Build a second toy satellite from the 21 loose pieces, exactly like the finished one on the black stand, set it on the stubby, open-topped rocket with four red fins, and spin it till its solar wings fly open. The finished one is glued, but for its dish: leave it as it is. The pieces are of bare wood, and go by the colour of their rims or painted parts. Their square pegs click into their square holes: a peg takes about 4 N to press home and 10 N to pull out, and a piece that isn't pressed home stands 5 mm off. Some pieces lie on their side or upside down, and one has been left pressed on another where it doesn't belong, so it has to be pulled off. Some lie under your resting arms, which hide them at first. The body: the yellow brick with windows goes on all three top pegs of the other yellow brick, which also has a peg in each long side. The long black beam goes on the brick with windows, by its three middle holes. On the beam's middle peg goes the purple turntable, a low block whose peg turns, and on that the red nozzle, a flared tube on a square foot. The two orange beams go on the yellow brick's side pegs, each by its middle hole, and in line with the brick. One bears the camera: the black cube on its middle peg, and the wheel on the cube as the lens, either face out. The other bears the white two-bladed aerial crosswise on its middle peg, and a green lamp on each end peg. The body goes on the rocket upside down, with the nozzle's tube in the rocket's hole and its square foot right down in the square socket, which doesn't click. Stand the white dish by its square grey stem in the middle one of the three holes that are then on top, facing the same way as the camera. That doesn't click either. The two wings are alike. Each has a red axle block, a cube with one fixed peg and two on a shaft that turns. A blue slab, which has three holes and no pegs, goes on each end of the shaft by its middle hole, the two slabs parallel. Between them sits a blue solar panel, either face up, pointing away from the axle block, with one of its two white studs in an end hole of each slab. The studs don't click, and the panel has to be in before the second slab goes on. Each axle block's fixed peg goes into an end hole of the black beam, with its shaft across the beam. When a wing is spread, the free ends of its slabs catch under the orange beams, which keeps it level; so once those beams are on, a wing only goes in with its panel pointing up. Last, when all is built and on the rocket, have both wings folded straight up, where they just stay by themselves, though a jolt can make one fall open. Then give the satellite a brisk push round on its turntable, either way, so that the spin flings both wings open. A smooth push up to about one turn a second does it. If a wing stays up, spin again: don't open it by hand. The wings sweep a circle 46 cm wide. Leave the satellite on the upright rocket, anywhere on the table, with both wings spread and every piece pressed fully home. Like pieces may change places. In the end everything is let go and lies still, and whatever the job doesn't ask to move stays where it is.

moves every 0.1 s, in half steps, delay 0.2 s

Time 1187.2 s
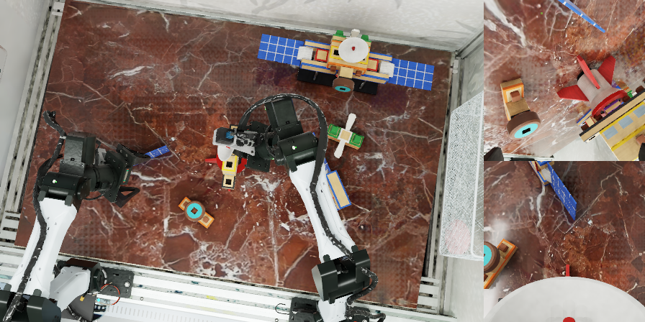C580 R494792310430571508512501599011 L442804298561577519534452581084

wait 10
R500502500502500500517
R502502500502500500517
R500502500500500500514
R501494504
R499492504
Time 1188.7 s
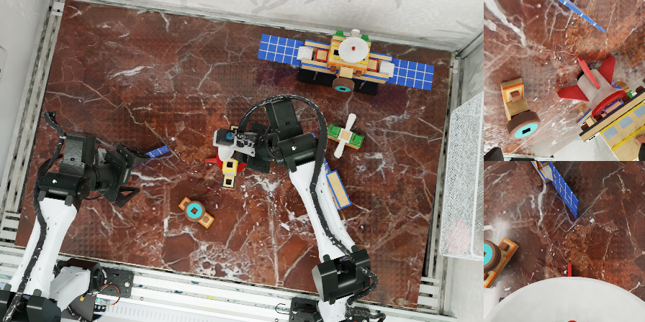C580 R494793310431572507512502599027 L442804298561577519534452581084

R499492504
R505484503 L520508487492510511500
R511478504 L541514475483518523500
R518472501 L561520460484532539500
R526474498 L566518455490540552500
